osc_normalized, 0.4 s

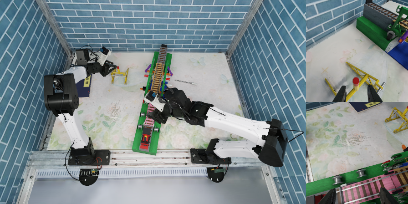R 179 0 196, 33 71 -62, 90 -43 -2, 59. L 501 221 139, 56 -69 -45, -76 -65 6, 31. Camera -171 13 890, 49 -3 -87, -1 -100 2

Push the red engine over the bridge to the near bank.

[-0.072, -0.060, 0.255, 0.026, -0.008, 0.007, -0.29, 0.000, 0.000, 0.000, 0.000, 0.000, 0.000, 0.34]
